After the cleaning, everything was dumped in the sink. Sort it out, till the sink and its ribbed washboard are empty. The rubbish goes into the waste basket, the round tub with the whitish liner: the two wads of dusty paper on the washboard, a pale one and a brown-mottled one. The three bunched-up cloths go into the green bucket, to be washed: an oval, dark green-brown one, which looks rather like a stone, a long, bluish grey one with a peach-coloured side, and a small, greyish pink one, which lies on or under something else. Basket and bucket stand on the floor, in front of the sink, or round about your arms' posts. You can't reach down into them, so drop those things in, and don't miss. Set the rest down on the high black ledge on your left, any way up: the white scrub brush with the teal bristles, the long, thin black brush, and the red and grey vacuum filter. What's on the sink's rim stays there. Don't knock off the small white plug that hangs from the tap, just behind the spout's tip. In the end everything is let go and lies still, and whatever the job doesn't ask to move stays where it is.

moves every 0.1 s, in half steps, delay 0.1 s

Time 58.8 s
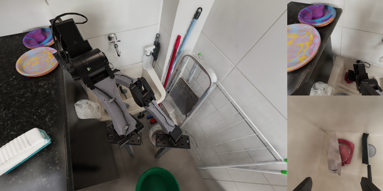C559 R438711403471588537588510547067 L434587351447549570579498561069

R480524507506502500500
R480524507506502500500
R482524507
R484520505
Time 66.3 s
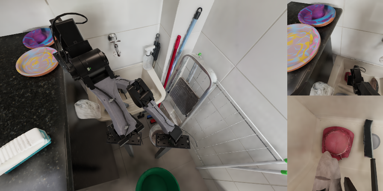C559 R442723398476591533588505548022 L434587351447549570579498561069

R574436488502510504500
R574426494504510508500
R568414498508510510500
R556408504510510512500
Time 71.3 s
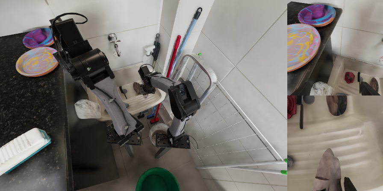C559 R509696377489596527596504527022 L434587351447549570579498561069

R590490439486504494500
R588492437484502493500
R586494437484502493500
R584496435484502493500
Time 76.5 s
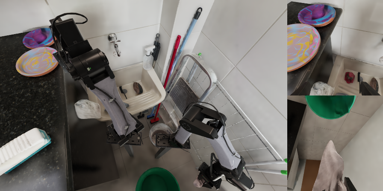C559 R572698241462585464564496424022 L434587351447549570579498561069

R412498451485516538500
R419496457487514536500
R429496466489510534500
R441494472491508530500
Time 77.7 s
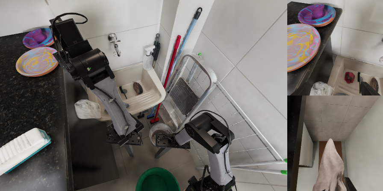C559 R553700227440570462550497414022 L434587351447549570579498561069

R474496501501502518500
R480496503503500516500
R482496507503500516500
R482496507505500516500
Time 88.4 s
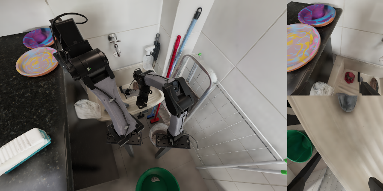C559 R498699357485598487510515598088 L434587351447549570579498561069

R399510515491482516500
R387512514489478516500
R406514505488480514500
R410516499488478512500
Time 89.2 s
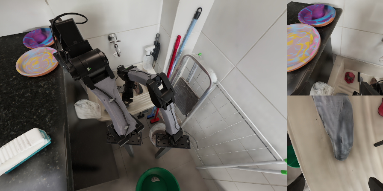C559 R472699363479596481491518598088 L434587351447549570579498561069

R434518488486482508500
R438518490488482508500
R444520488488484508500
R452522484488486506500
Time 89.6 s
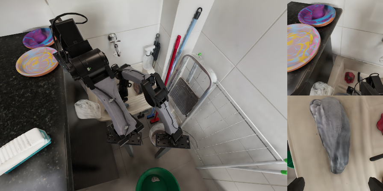C559 R463699364478595478483519597088 L434587351447549570579498561069

R456522487488488506500
R458522487488488506500
R460522487488488506500
R462524485488490504500
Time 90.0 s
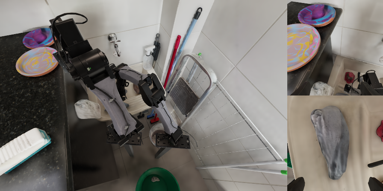C559 R459699365478594476480520596088 L434587351447549570579498561069

R462524485490490504500
R467524483490490504500
R473524483490492504500
R477524483490492504500
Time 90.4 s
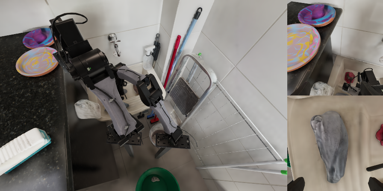C559 R457699365478594475478521595088 L434587351447549570579498561069

R478524485490494504500
R478524487492494504500
R478524487492494506500
R482522487492494504500
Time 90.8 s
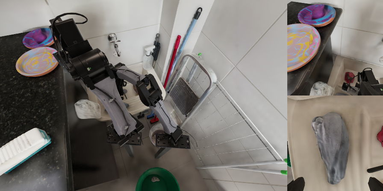C559 R456700364478594473477522595088 L434587351447549570579498561069

R486512492496496504500
R490504500
R496498502
R498498504
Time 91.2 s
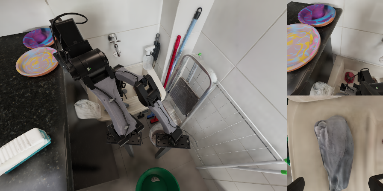C559 R454703362478593469474525593088 L434587351447549570579498561069

R498498504
R498498504
R498498506
R498498504
R498498504
R498498504
R498498504
R498498504
R500498504
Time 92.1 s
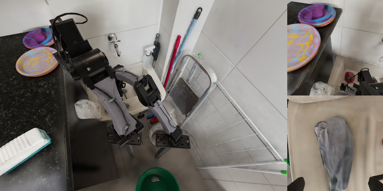C559 R454703362478592469474525593088 L434587351447549570579498561069

hold
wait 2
R498528498498498500500
R494556496494496500500
R492578494492496500500
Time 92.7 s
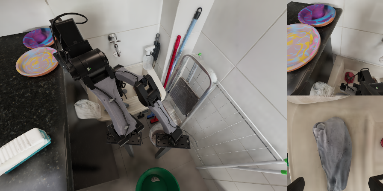C559 R453703363477593470474523594088 L434587351447549570579498561069

R498580488490494498500
R501580480490496498500
R501568476492496498500
R499560476494496500500
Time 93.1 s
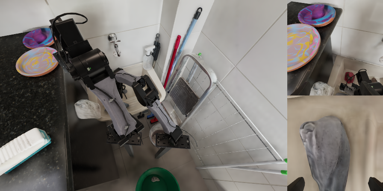C559 R453711363477592469473525593088 L434587351447549570579498561069

R497558476494498500500
R499556478492498498500
R501552480492498498500
R501548480492498498500
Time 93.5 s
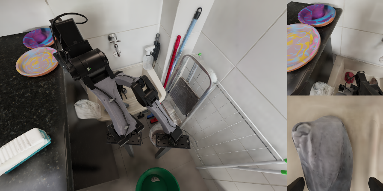C559 R452716362476592469471524593088 L434587351447549570579498561069

R503546478492500496500
R505546476492500496500
R505548474492500496500
R507542476490500496495
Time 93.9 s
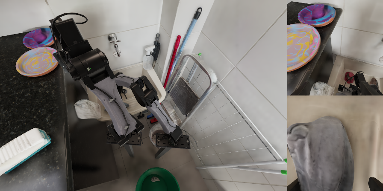C559 R451718362476592469471523593088 L434587351447549570579498561069

R507536480492500496495
R507532482492500496492
R509530480492500494492
R511530480490500494492
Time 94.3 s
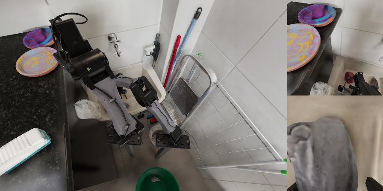C559 R451720361475592469470523593079 L434587351447549570579498561069

R511530480490500494492
R511526480490500494492
R507516484494500496492
R502504492496500498492
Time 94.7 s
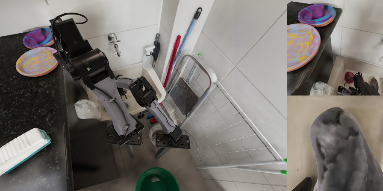C559 R452723360477592467471526592067 L434587351447549570579498561069

R500498496498500500492
R500498498498502500492
R500498498498502500492
R502498498498502500492
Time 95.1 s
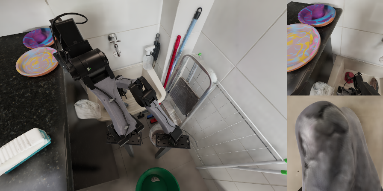C559 R452723359477591466471527592056 L434587351447549570579498561069

R502498498500500498492
R504498500500500498492
R502500500500500498495
R504500500500500498495
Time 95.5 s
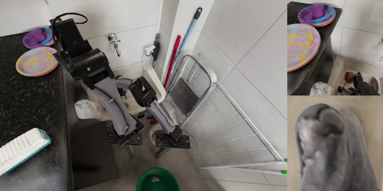C559 R452723359477591466471527592054 L434587351447549570579498561069

R504498500500500498506
hold
hold
hold
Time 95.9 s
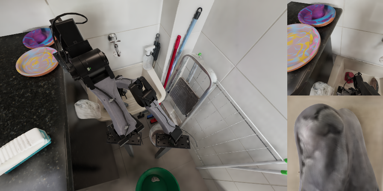C559 R452723359477591466471527592054 L434587351447549570579498561069

R512450498
R522402499
R538358495
R548318498502502498500
R532342509508502504506
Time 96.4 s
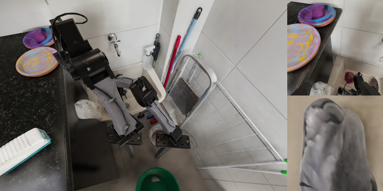C559 R455717356481590462472532591050 L434587351447549570579498561069

R556360516514510504500
R586386515514516500500
R580416511512516498506
R550438516512510500500
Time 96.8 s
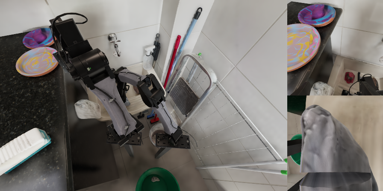C559 R463700355479591464476531592047 L434587351447549570579498561069

R517460517512506502500
R510474510508502502506
R508474508508502502500
R506472510508502502500
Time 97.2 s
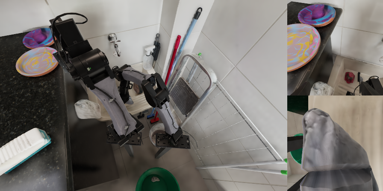C559 R466697356479592466479529593046 L434587351447549570579498561069

R506472508508502502500
R504474508506502504500
R504482506
R504494504
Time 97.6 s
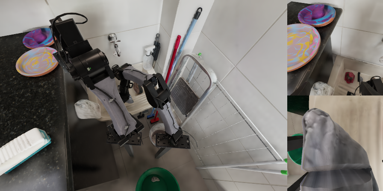C559 R466694357478593470479526594046 L434587351447549570579498561069

R504504502
R502506500
R500506500
R500506498
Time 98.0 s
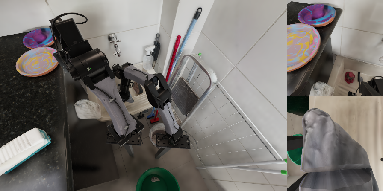C559 R467693357477593470479526594046 L434587351447549570579498561069

R500506498
R500506500
R498504500
R498504500
R498504500
R498504500
R528504497502506496500
R558504494504514494500
R580498495508520492500
R578480512518524497500
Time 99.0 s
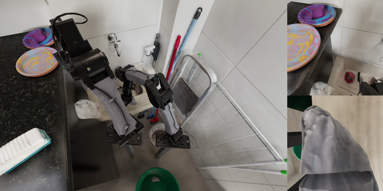C559 R474696353482592466484532593046 L434587351447549570579498561069

R569474522524524501500
R569482522524524501500
R573492518524526497500
R575494518524526495500
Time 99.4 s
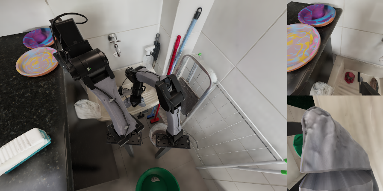C559 R489694352482594471497529596046 L434587351447549570579498561069

R575494520524524495500
R575492522524524495500
R579494523524524495500
R579496521524524493500
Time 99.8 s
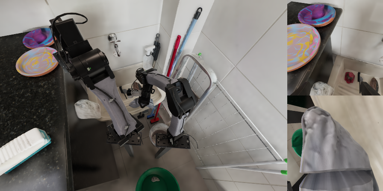C559 R503694351483596478512524596046 L434587351447549570579498561069

R581496521522524493500
R581496521522524493500
R583496521522524491500
R585496519522522491500
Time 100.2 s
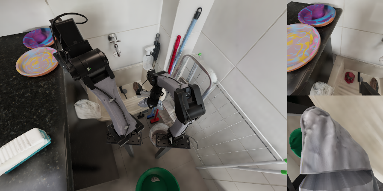C559 R518694350485598484527519594046 L434587351447549570579498561069

R586496517522520489500
R588498517522518489500
R590498517522516487500
R592498517522516487500
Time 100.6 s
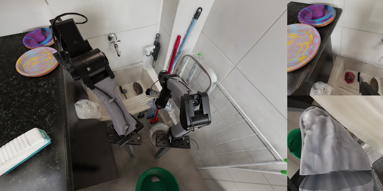C559 R532694349488599490542514590046 L434587351447549570579498561069

R592498517522516487500
R592498515520516485500
R594498513520516485500
R594498513520516485500
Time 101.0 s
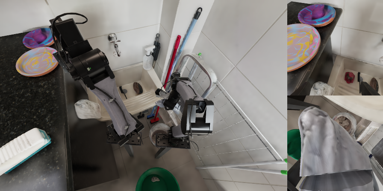C559 R546694348491600496555508583046 L434587351447549570579498561069

R596498507518518485500
R596496505519518483500
R598496503517518483500
R598496497515520482500
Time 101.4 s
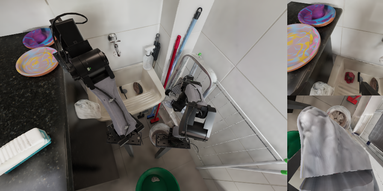C559 R560695345495600500567504574046 L434587351447549570579498561069

R598496493515524482500
R592498489513524484500
R591496481511526484500
R589496475511528484500
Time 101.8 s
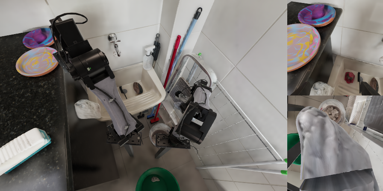C559 R574695341498600502580500560046 L434587351447549570579498561069

R577496476509524484500
R573496468506526486500
R573494462504528486500
R567494466504526486500
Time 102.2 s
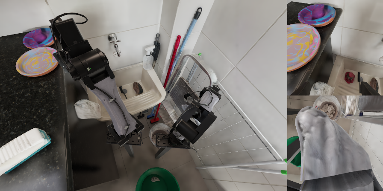C559 R584695334499600503590499544045 L434587351447549570579498561069

R563496458502528488500
R564498452500528490500
R560498452498526490500
R556498446496526492500
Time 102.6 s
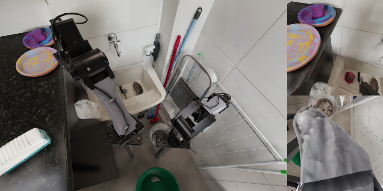C559 R592695325500600503597499525045 L434587351447549570579498561069

R554500440494528494500
R550500440492526494500
R544500433490526496500
R540498427488526496500
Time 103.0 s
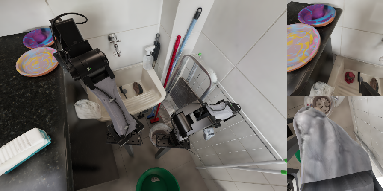C559 R597696315499600501600500506045 L434587351447549570579498561069

R536496427488526496500
R528496423484526495500
R523494419482524497500
R519494419482524499500
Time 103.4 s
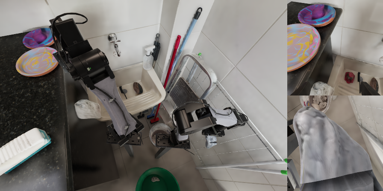C559 R599697303499600497599501488045 L434587351447549570579498561069

R509494410480524501500
R503494408478524503500
R499492408476522503500
R491494408474522503500
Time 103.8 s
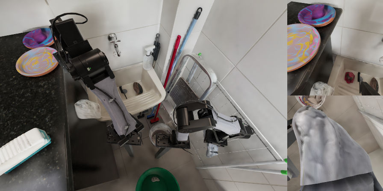C559 R599697290496600491596501471045 L434587351447549570579498561069

R485494405474522505500
R481494403474522507500
R473496403472522509500
R467498405472522511500
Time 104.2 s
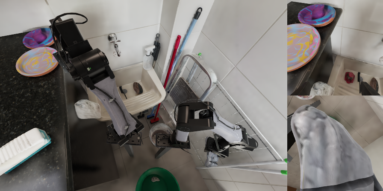C559 R596697277492598483589500455045 L434587351447549570579498561069

R465498407472520513500
R457502407472520515500
R453504408471520517500
R451504410471520517500
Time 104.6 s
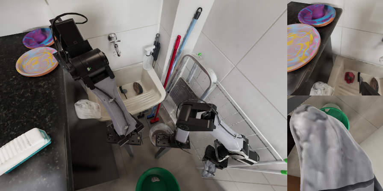C559 R589696264482595476581500442045 L434587351447549570579498561069

R449504410471518519500
R447502412471516521500
R443502412469516521500
R439502416469516523500
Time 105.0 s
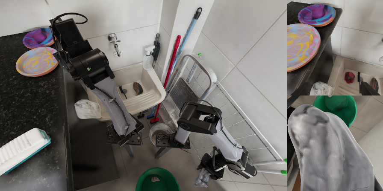C559 R580697253470591472572502431045 L434587351447549570579498561069

R435502418469516525500
R433500418471516527500
R431500420471514529500
R428498422471514529500
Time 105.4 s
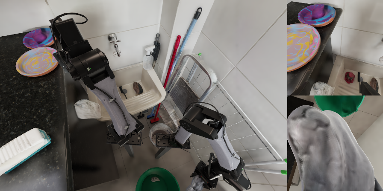C559 R568699244457585469562503422045 L434587351447549570579498561069

R432496428473510529500
R450494438475506525500
R460492443477504523500
R466492449479504519500
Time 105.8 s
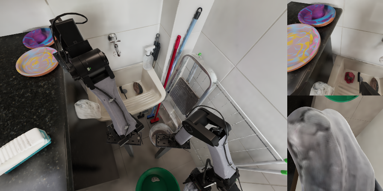C559 R558699236445577468555504416045 L434587351447549570579498561069

R463494453481504519500
R469492457483502517500
R473494463485502518500
R477492465485500516500
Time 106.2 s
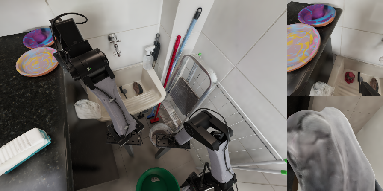C559 R554700232440573467551503414045 L434587351447549570579498561069

R479492467485500516500
R479492467485500516500
R479494469485502516500
R481494473487502516500
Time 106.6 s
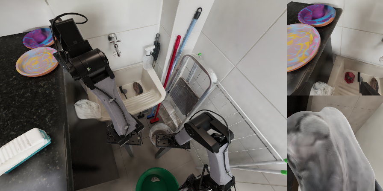C559 R551700230438571467549503413045 L434587351447549570579498561069

R487492478488500514500
R491492480490498512500
R493492480490498512500
R493492482490498510500
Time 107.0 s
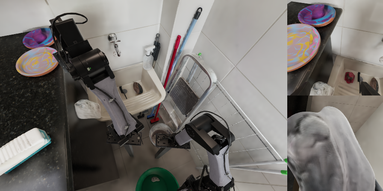C559 R550700229436570467548503413045 L434587351447549570579498561069

R493492482490498510500
R493492484492498510500
R494494488494500508500
R496496494
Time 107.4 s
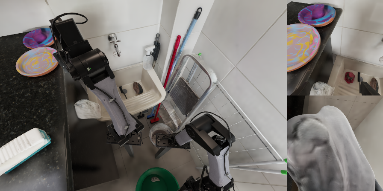C559 R549699228435567464549501413045 L434587351447549570579498561069

R498496496
R500498498
hold
hold
